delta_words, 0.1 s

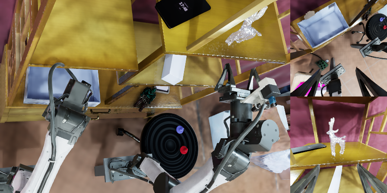R 593 581 301, 1 -11 99, 100 -1 -1, 85. L 218 942 206, 27 93 23, 89 -15 -44, 80. Camera 1217, 44 85 28, 89 -46 0

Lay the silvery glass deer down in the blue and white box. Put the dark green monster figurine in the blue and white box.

R left 3 up 46 away 10 tipaway 8 ccw 2 tipleft 1 close 1 L right 68 down 23 away 9 tipnear 1 cw 13 tipleft 3 close 7
